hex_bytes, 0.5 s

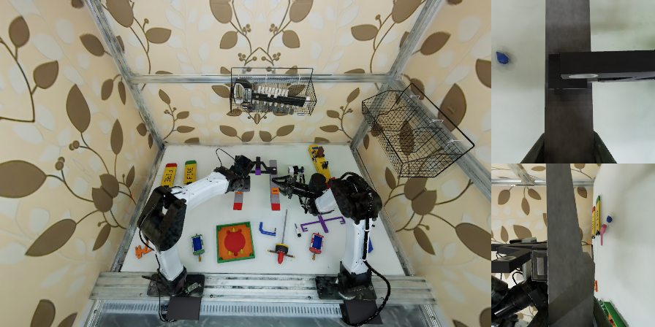R 112 750 513, -94 1 35, 1 100 -1, 28. L -42 751 504, 7 86 51, 100 -4 -7, 34. Camera 871, -2 77 64, 100 2 0

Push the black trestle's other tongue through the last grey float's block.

800800800800800800FFF7FB8677FF800800800FFF
